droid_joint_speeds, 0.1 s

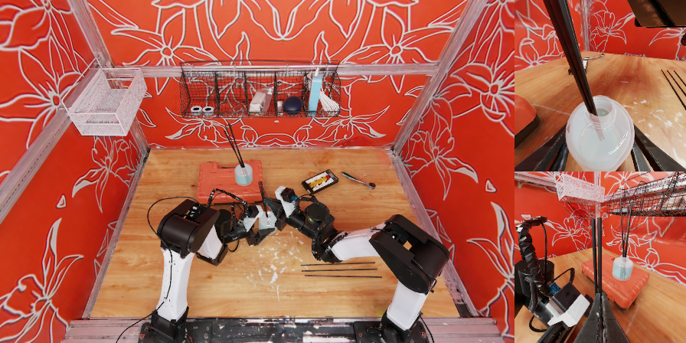R joints 41 104 41 62 -11 -2, 349 37 167, 63 78 -4, 78 -63 3, 2. L joints -24 124 34 76 43 10, 345 35 40, 41 -90 -18, -91 -41 1, 68. Camera -130 69 877, 65 0 -76, 0 -100 0

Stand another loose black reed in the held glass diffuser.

[0.00, 0.00, 0.00, 0.00, 0.00, 0.00, 0.83, 0.00, 0.00, 0.00, 0.00, 0.00, 0.00, 0.36]
